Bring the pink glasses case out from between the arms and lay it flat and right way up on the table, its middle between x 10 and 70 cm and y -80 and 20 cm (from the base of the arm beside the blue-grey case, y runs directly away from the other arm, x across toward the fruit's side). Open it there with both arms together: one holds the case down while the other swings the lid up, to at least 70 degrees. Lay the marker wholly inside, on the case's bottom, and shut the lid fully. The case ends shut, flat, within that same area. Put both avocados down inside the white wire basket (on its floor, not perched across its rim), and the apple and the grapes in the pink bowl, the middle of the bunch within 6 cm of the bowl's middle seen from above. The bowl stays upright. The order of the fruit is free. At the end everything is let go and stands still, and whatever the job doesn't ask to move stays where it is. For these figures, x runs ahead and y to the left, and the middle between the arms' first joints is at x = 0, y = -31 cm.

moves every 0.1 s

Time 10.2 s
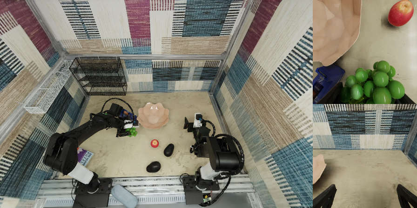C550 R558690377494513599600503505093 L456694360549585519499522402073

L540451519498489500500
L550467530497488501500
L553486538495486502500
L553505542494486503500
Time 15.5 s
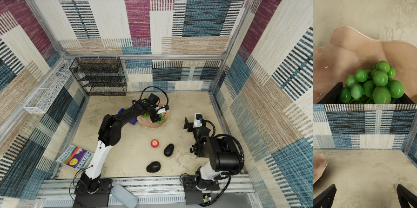C550 R558690377494513599600503505093 L502708393541587527522520404075

L499498502502500498520
L498499499500500499514
L496499497
L496499497
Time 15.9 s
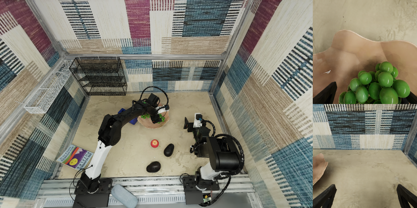C550 R558690377494513599600503505093 L502708394542586529522521405092

L496499498
L496499497
L496499497
L496494497
L496490497
L497476496
L498463494
L503456483498495499494
L508458470497491499494
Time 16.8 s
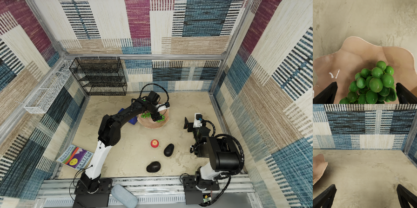C550 R558690377494513599600503505093 L504701393542586530524521405088

L514472448495485498500
L519482435494481497500
L518493429494476496500
L519497435496472494500
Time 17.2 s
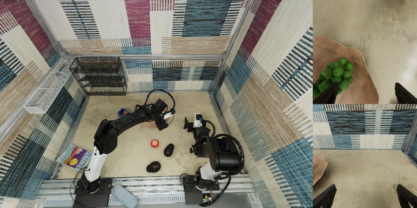C550 R558690377494513599600503505093 L511699371537588529537515408086

L514498439497469493500
L511496441497467492500
L507493444498467491500
L504493447498467491500
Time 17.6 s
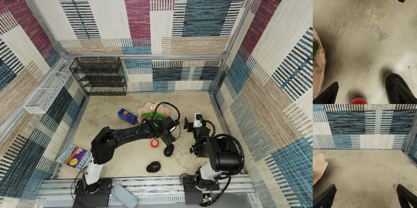C550 R558690377494513599600503505093 L516702347532589533559509420086

L499493454499469492500
L496495460499472493500
L493495470499476494500
L491494477499479495500
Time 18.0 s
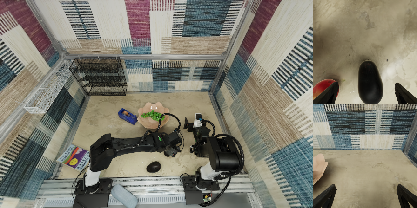C550 R558690377494513599600503505093 L518704332529588537575503434086

L490493486500483497500
L488492491501487498500
L487493496501492500500
L486493499501495501500
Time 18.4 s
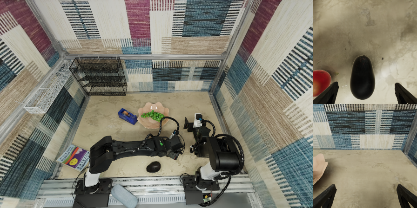C550 R558690377494513599600503505093 L519703329528588539582499443086

L487497501502497502500
L487501500502498502500
L487501501502498502500
L490498501
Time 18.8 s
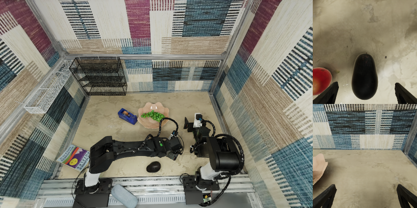C550 R558690377494513599600503505093 L517705329526588539583500444086

L493494502
L493493502
L493493502
L492493501
L492494501
L492494501
L492494501
L492494501
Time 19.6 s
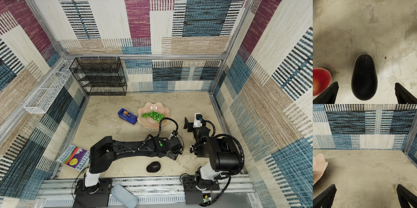C550 R558690377494513599600503505093 L517705329527588540583500444086

L492494501
L493493501
L496494501
L497497500
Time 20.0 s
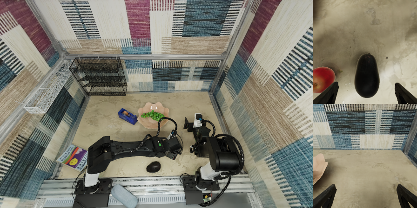C550 R558690377494513599600503505093 L516704329527587541583501445086

L497500499
L497501499
L497501499
L497501499
L498501499
L498501499
L498501499
L498501499
L498500499
L498501499
L499504500
L500507500
L502516502
L505525504500501501500
L506534506
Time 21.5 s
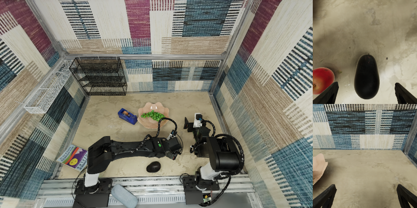C550 R558690377494513599600503505093 L517705329528586542583500445086

L507543507
L505546508499501503500
L504543507499501503500
L504537507
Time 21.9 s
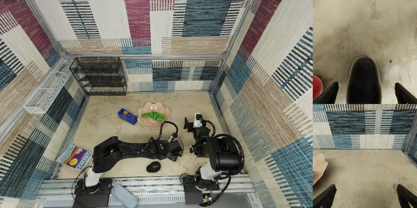C550 R558690377494513599600503505093 L518714330527587542583501445086

L503533508
L501527507
L499522506
L498519505499501502494
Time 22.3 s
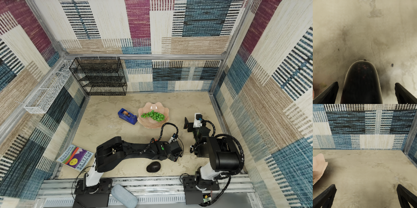C550 R558690377494513599600503505093 L520718331528586542583500445085

L497518504499501502494
L496516503498501503489
L497513502498501502489
L499511502498501502489
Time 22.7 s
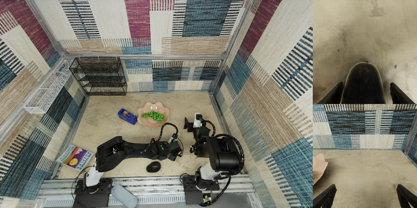C550 R558690377494513599600503505093 L519719331528586542583501444070

L499511501498501502489
L498511501498501502489
L498511501498501502489
L498511501498501502489
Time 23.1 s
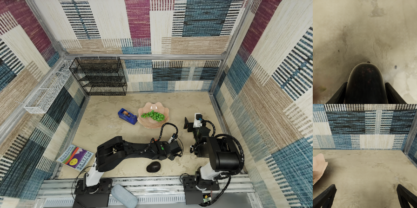C550 R558690377494513599600503505093 L519719331528586542583501444056

L499511501498501502489
L499511501498501502489
L498510500498501502489
L498509501498500502489
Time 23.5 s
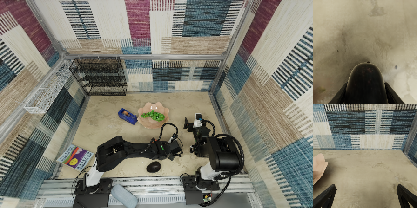C550 R558690377494513599600503505093 L519720331528586542583501444052

L498509501499500502494
L498509501499500502494
L498509501499500502494
L498509501499500502504
L498509501
L498508501
L498508501
L498508500
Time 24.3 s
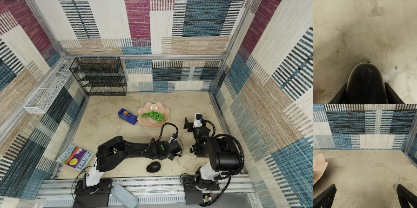C550 R558690377494513599600503505093 L520720332528586542583500444052

L498507500
L497507499
L497507499
L497508499
L497508499
L497508499
L497507499
L497508499
L497507499
L497501499
L497496499
L493481500
L488467502500499502500
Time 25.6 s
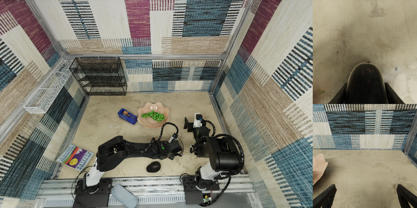C550 R558690377494513599600503505093 L519720332527587542583501444052

L488466502
R498500499499500500494 L483455504502498500500
R495501497497499499494 L481444507504498498500
R493501496496499499492 L479433510505497496500
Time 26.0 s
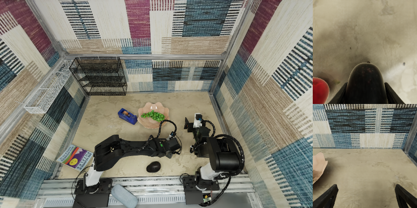C550 R558690377494515599600503505087 L514714333523588541584504445052

R493499496497499499495 L484442508505497496500
R489502494495498498500 L478449508506497497500
R486506491491498497500 L473454508506497499500
R482506489489498496500 L466450511507496499500
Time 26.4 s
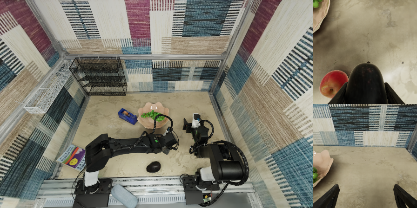C550 R554689375491519598600503508084 L509704336523587544585504448052

R486506491491499497500 L472452511507496498500
R486511490488499496500 L471451511508496498500
R484513489485499495500 L468454510507496499500
R478509487484497495500 L462453510507495499500
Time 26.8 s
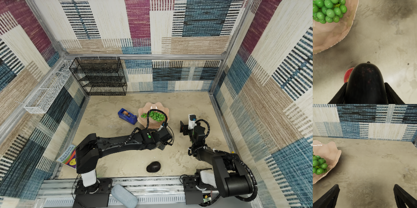C550 R547691371488529595599501512084 L501695340521585549587506452052

R483505490488498495500 L468456509507496498500
R485510488486499495500 L468455509508496498500
R484515485484499494500 L466456509508496499500
R479511484483498494500 L460455511508495500500
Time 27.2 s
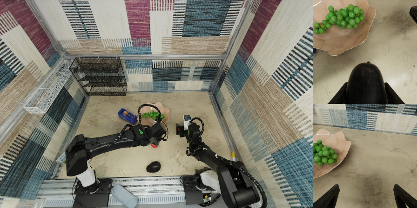C550 R540693367485542590598498517084 L493686344519582553589507456052

R485505488487500496500 L466459509507496499500
R487506487487500496500 L465459509508496499500
R486509485486501496500 L464460508508496499500
R480507483485499496500 L459458509508495499500
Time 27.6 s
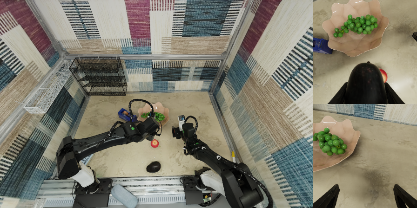C550 R533695363484554583598496522084 L484679349517580558591509460052

R485503487488500497500 L466461507508496499500
R487504487488501496500 L465461507508496499500
R486508485486501495500 L464462507508496500500
R480508483484499495500 L459459509508495499500
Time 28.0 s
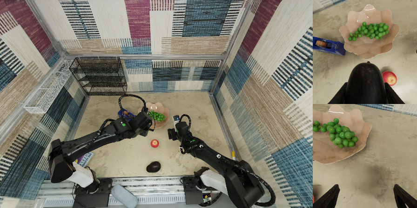C550 R526696360483563575597496526084 L475671353514577562593511465052

R486506487487500496500 L465462507508496499500
R487506486487500496500 L465460506508497498500
R486508484486500495500 L464460506508497499500
R480507482485499495500 L460456509509496498500
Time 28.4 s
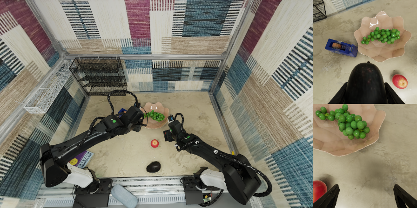C550 R520697356483573566595496530084 L465665357510575565595514470052

R485504485488500496500 L468459505509497498500
R487505485488500495500 L469457505509497497500
R486506484487500494500 L468455506510497497500
R481506482485499494500 L462451509511496497500
